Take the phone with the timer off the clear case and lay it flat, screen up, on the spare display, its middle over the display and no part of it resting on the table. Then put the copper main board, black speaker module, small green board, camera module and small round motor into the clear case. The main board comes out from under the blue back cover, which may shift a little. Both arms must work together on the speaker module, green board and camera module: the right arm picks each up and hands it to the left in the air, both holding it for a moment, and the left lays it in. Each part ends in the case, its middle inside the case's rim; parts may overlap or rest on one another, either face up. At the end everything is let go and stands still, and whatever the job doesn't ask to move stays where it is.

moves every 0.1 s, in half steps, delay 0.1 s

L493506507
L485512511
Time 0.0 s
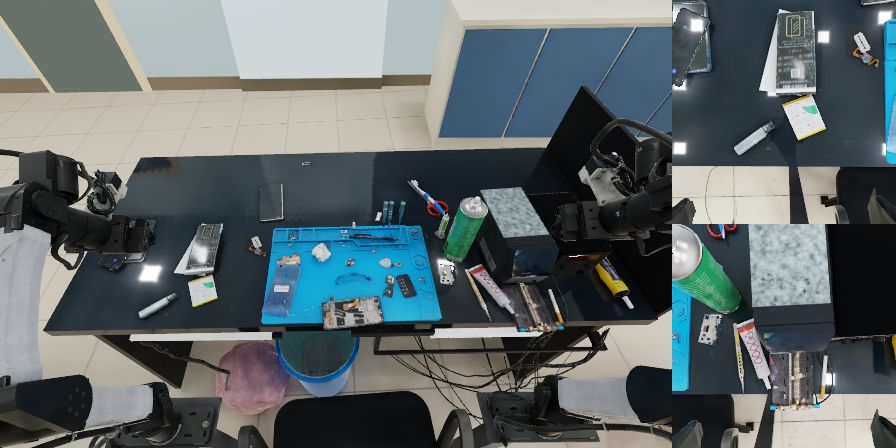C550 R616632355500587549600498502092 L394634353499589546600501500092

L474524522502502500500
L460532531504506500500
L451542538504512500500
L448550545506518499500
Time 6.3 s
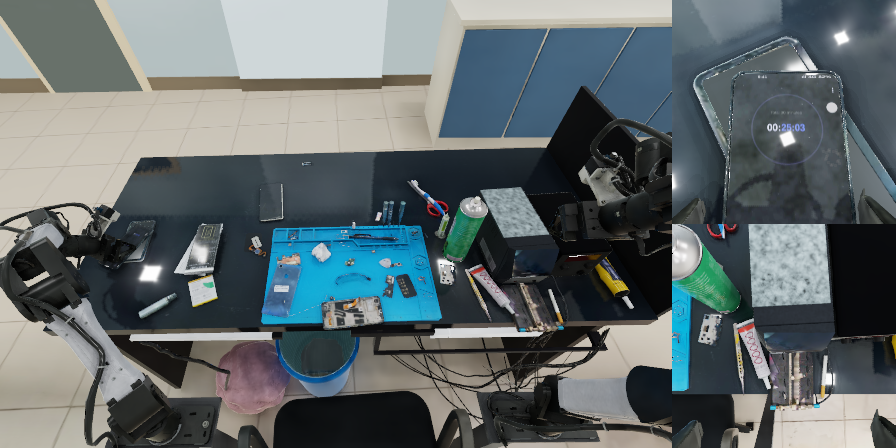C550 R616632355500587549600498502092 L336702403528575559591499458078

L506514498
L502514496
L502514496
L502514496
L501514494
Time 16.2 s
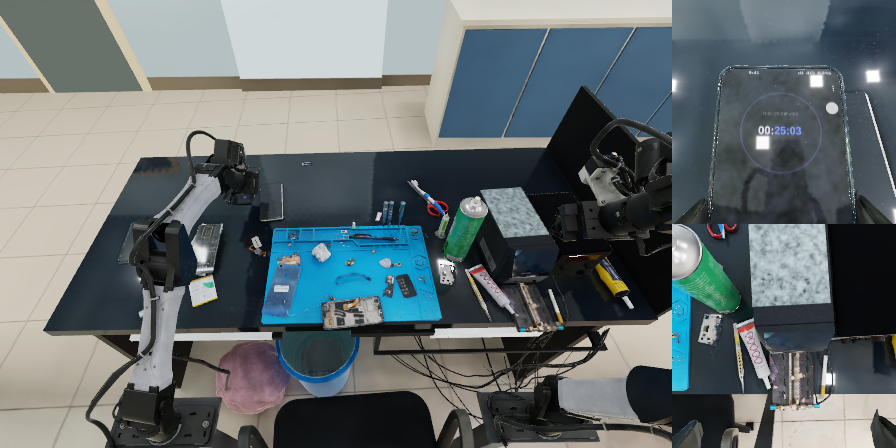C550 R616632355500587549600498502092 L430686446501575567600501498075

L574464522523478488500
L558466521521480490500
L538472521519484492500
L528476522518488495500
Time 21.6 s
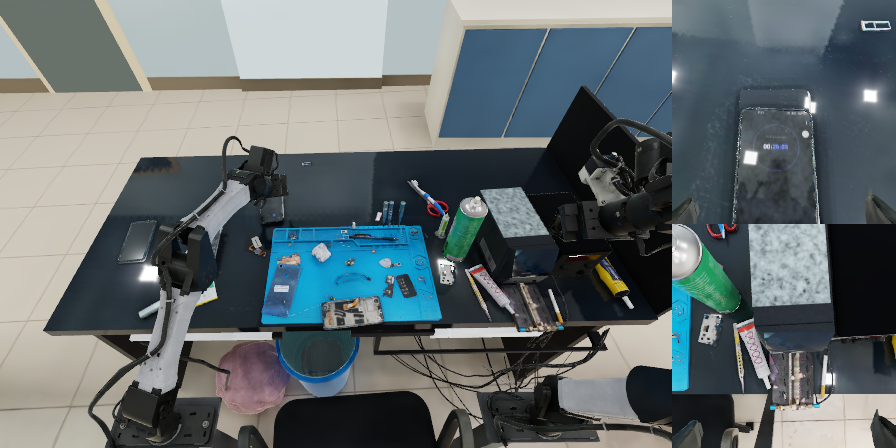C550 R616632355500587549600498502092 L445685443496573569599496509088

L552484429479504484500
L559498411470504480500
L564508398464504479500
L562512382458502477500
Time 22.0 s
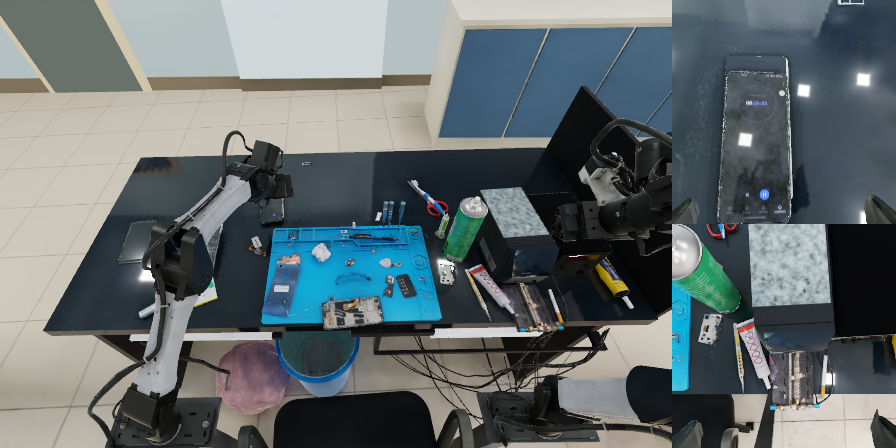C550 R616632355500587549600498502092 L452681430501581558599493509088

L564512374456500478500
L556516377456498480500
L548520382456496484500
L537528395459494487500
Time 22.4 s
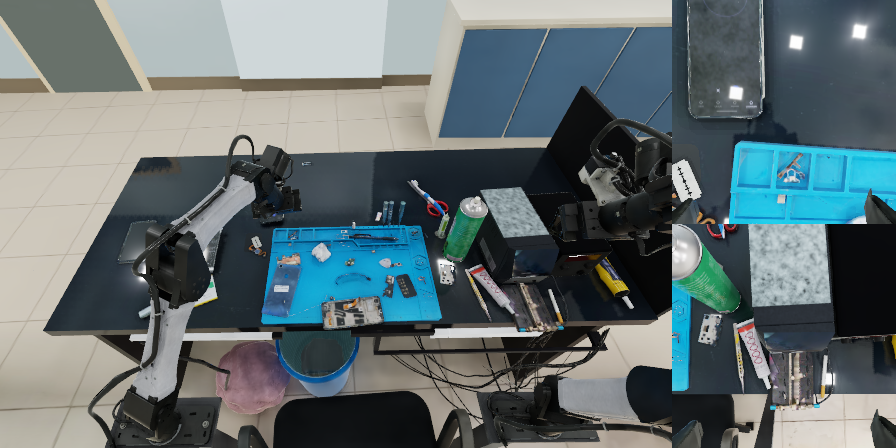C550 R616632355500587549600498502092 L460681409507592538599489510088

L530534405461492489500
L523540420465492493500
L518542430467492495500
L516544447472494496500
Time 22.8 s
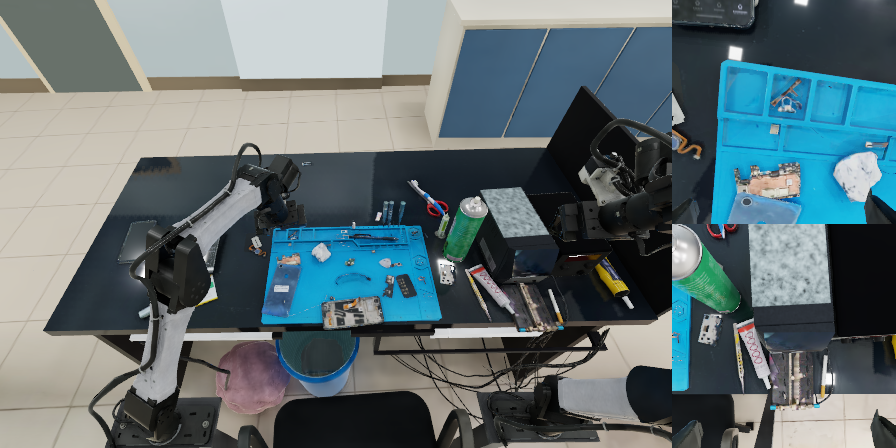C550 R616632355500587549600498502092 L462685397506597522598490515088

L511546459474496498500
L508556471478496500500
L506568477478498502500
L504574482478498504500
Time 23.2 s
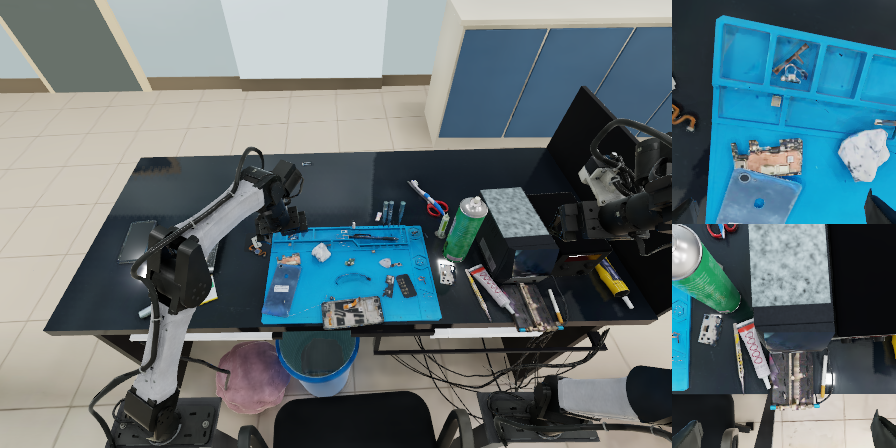C550 R616632355500587549600498502092 L463686393507598517598491518088

L502582480478500504500
L502578482478500504500
L504572482480500504500
L505564484482500503500
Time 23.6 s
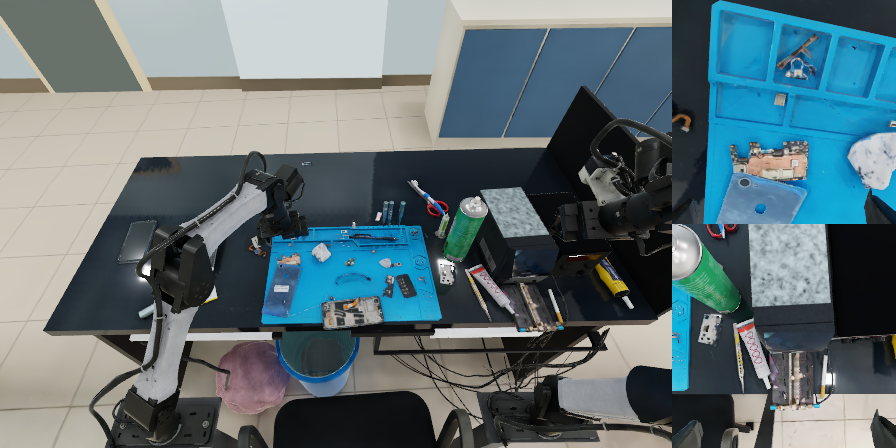C550 R616632355500587549600498502092 L463691392505599513598493518088

L505556486484500501500
L505550486486498501500
L505550486486498501500
L505550486486498501500
L505550486486500501500
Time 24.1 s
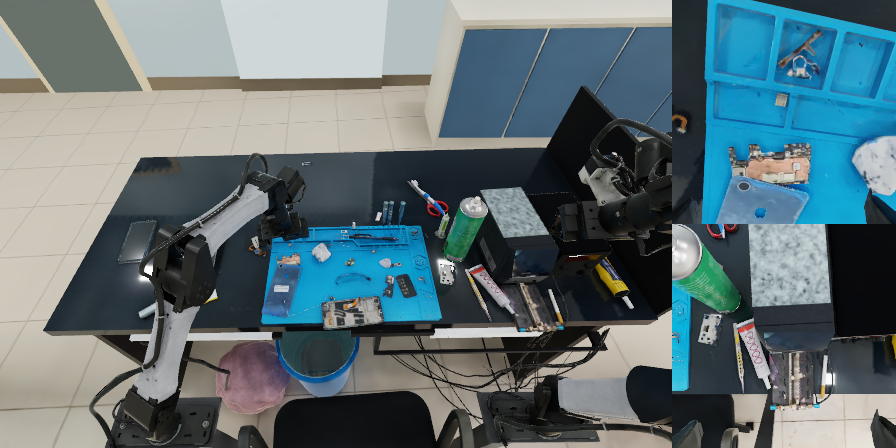C550 R616632355500587549600498502092 L463692392504599512598493518088

L503544488486500501500
L501530492490500501500
L502510496
hold
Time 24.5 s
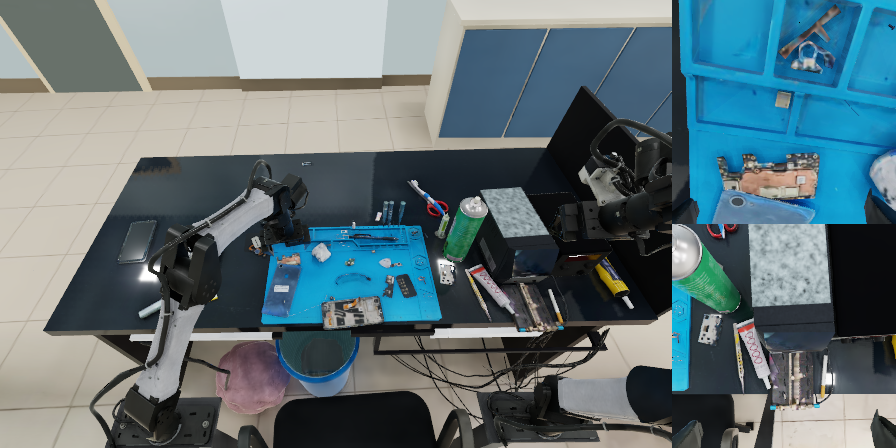C550 R616632355500587549600498502092 L463699391504600506598495519088

L500494502
L500494504
L500494504
L500494504
L500494504
L500494504
L500496504
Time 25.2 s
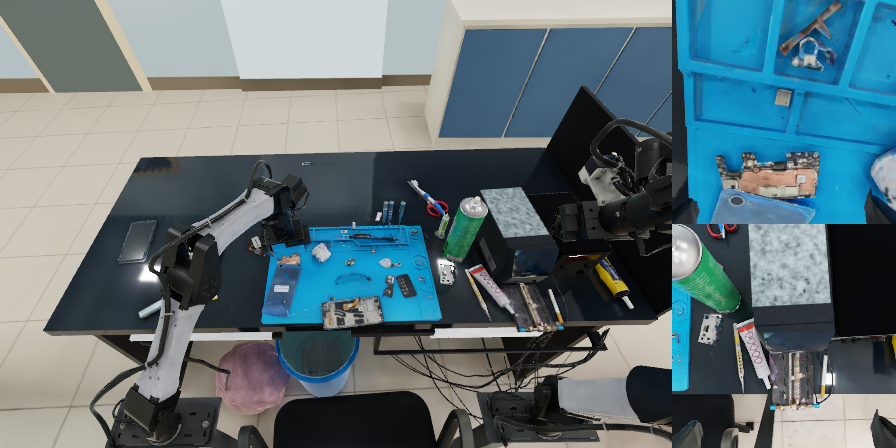C550 R616632355500587549600498502092 L463698390504600505598495519088

L500496504
hold
hold
hold
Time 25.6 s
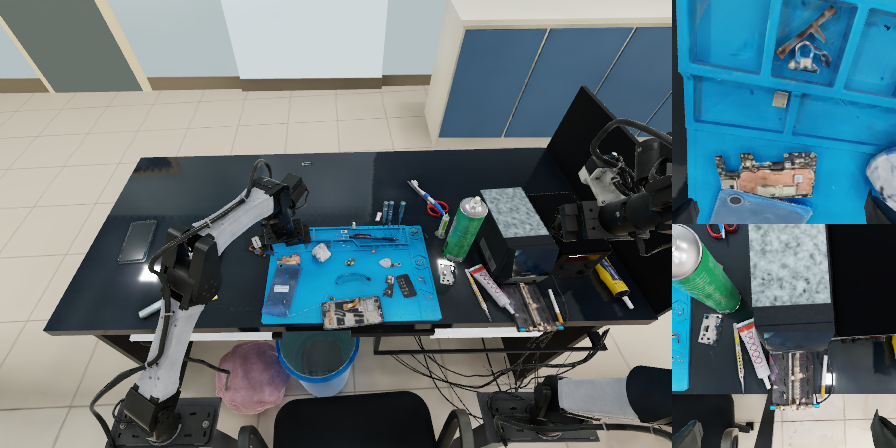C550 R616632355500587549600498502092 L464698391504600506598495519088

hold
L492512497498498502500
L486522495496494502500
L483528491494494502500
L485534489492496505500
L489534489492496505500
L489536491492496505500
L489538491492498505500
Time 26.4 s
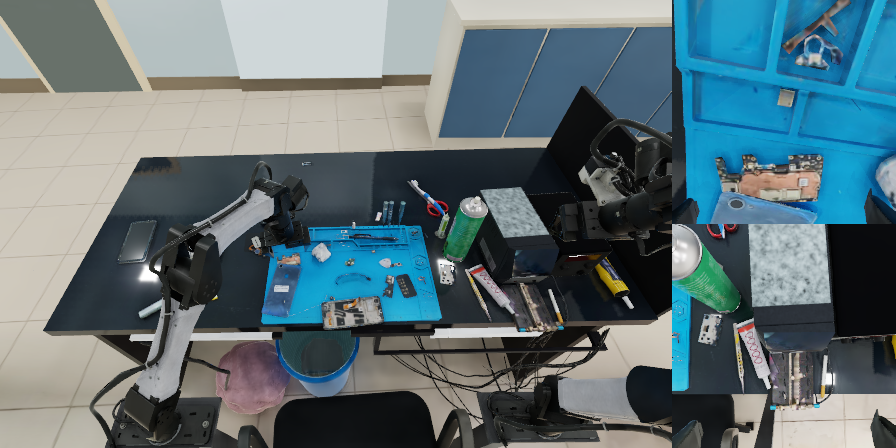C550 R616632355500587549600498502092 L463700390503600504598496520088

L489538491492498505500
L489538489492498505500
L489534491492498503500
L489532491492498503500
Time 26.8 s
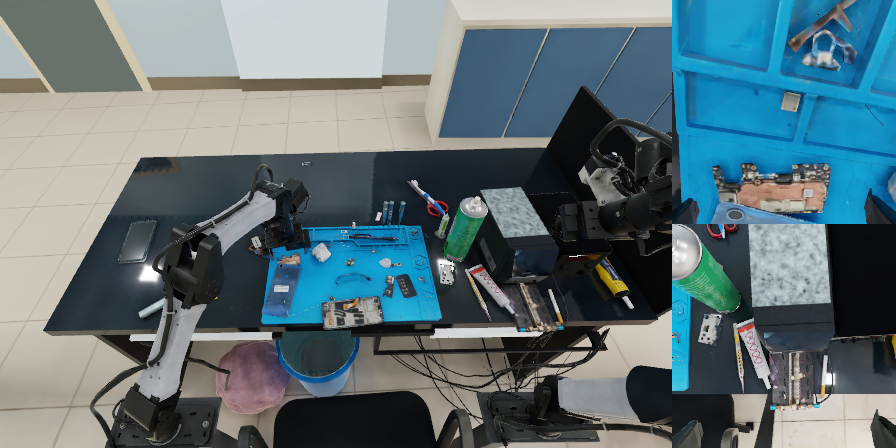C550 R616632355500587549600498502092 L463703389502600502598497520088

L491530491492498503500
L489526493494498502500
L489522493494498502500
L489520493496498502495
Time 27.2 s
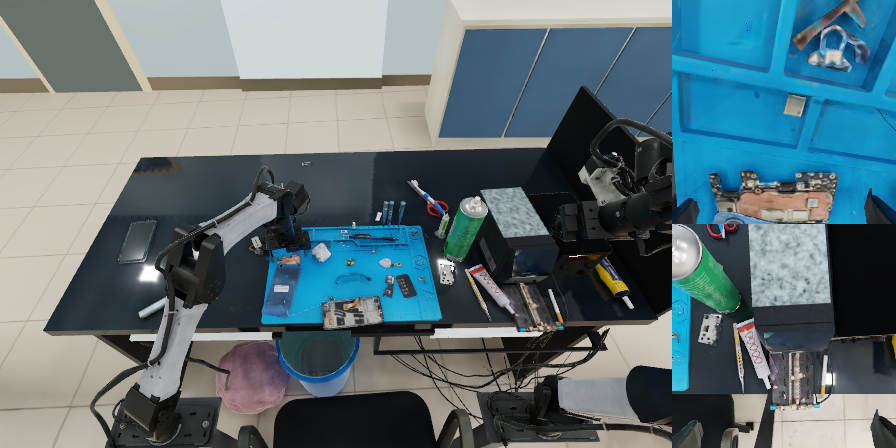C550 R616632355500587549600498502092 L463704389502600501598498520088

L490520495496498502495
L489520493496498502494
L492514495496498502494
L494510497498498502494
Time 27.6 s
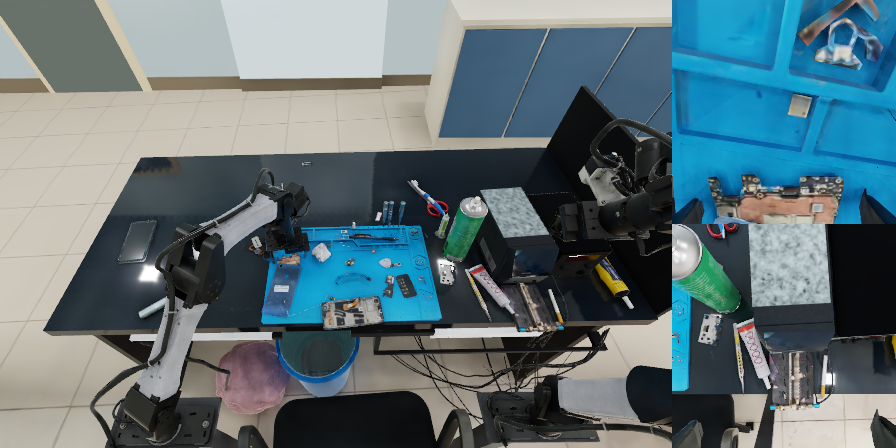C550 R616632355500587549600498502092 L462706388501600500598499520080

L494506501498498500494
L496504500498500500494
L498504500500500500494
L498504500500500500494
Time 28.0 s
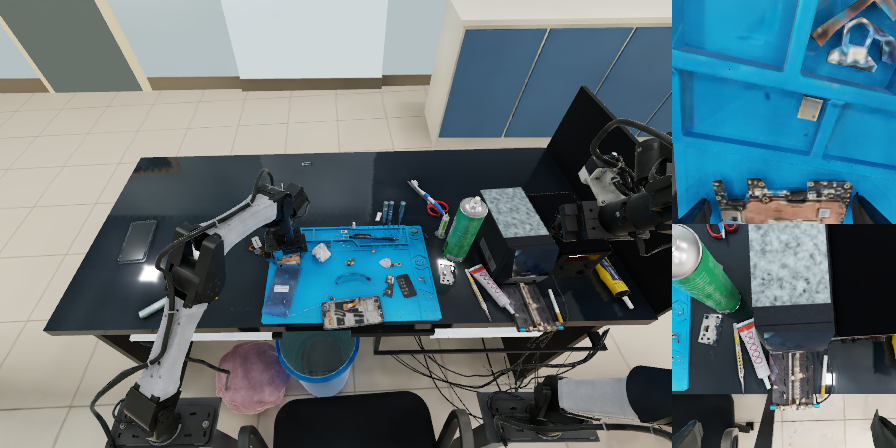C550 R616632355500587549600498502092 L462706388501600500598499521072

L500504498500500500494
L500504498500500500494
L500504498498500500494
L500504498498502500495
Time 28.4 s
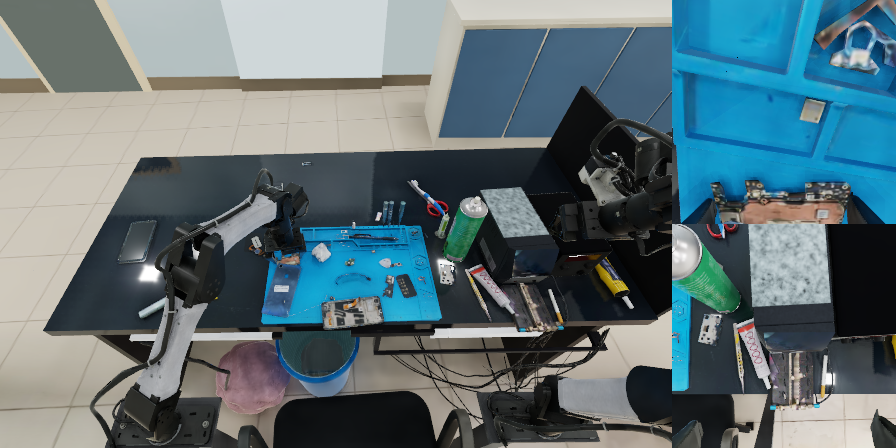C550 R616632355500587549600498502092 L461706389501600500598499521068

L502504498500500500495
L502504498500500500507
L500504498
L500504498
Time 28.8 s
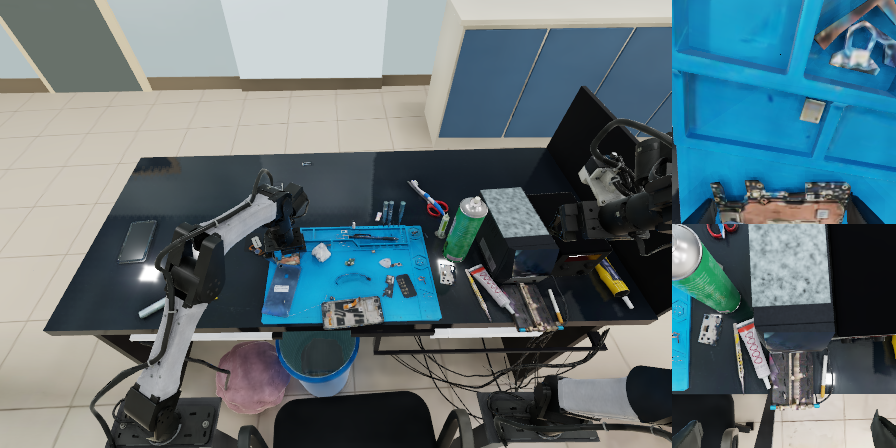C550 R616632355500587549600498502092 L461706389501600500598499521068

L502504498
L500504498
L500504498
L500504498
L500504498
L500504498
L500504498
L500504498
L500504498
L500504498
R496500500 L502498500
R490502499 L502492500502502500500
R484502497 L501490508
R478504498 L497490516
R471506494 L498488524
R469504493 L497488530
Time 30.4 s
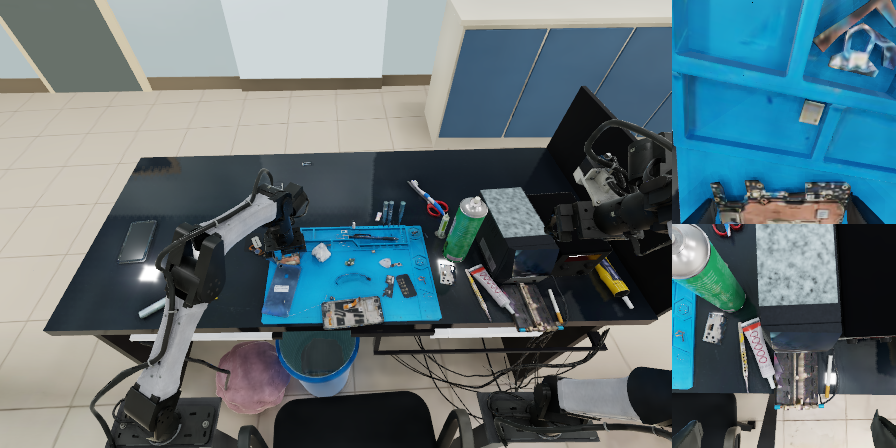C550 R613633355499588548600499503092 L461706390501600500598499522068

R463502491 L495486535
R461502493 L493486537
R457504492502506500500 L495470539510502497500
R455506492502508500500 L497454540518500495500
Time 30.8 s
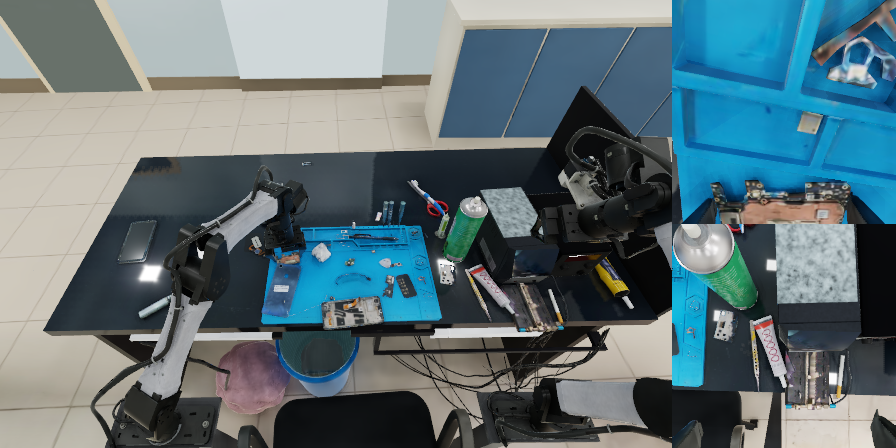C550 R606634354498588548600499505092 L461706390501600495598500521068

R449506490500508500494 L500432544524500494500
R447506490498510500494 L500408546529500492500
R445508491496512500493 L493386555535496489500
R443512491494514501495 L485364561539492487500
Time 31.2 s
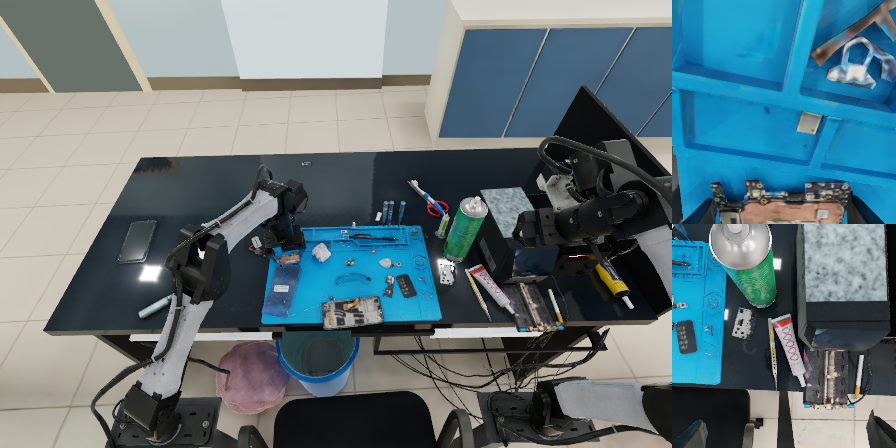C550 R596635353498588547600499506085 L462705390502600495598499521068

R439514493490516501493 L464350573543486486500
R439512495490518503495 L449352566539480489500
R438506499492518503494 L433372564535474491500
R438502499496518504495 L419390563530470494500
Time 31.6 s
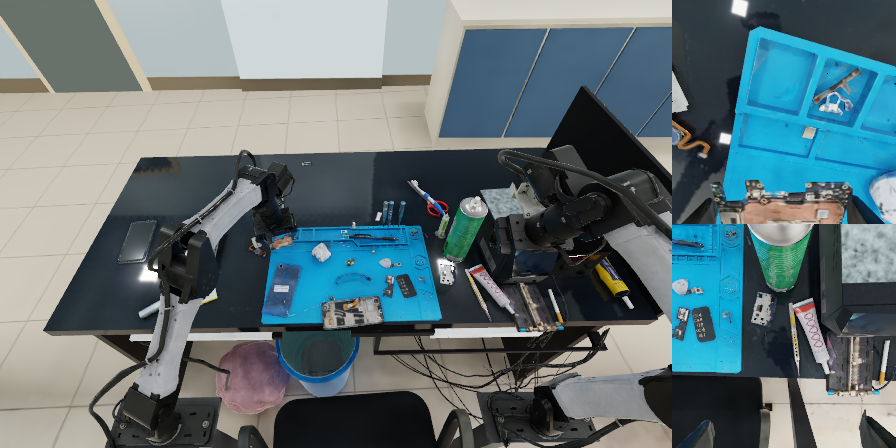C550 R584639351499592539600500503077 L454692399508599509595490529068

R436506501496516504493 L395404565528462494500
R436510501494516504495 L377412567526458496500
R438518505494516504493 L359420562524452496500
R438522507494516504495 L353422561524450498500
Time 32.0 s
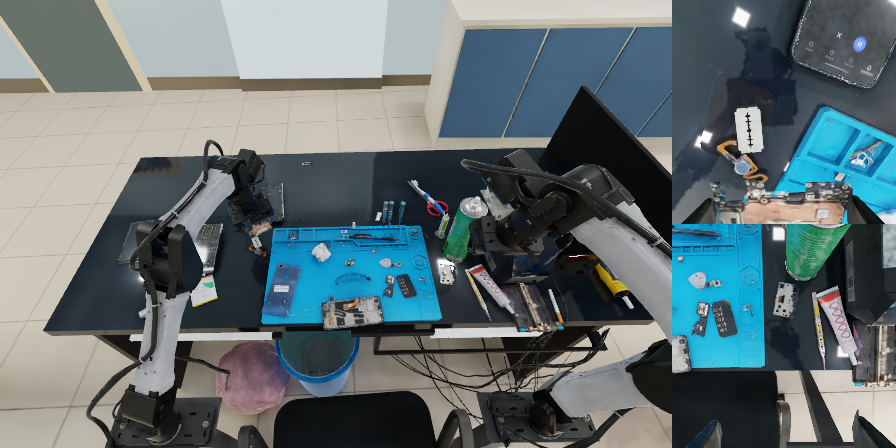C550 R573642350499594534600501499068 L435688408507599515586486549068

R443526509494514504493 L346426553524448498500
R441530513494514504495 L343430547522448498500
R443534517494512504493 L340438533520448500500
R443540517495512506495 L340444526518448500500
